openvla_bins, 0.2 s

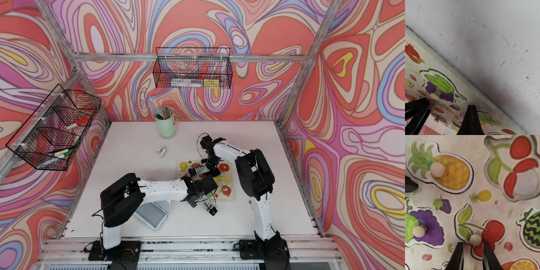R 20 218 957, -24 72 65, -38 -69 62, 22. L -18 288 898, 9 30 95, -73 67 -14, 0. Camera 895, 0 -65 -76

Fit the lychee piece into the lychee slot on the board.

147 118 121 136 135 135 95 128 128 128 128 128 128 0
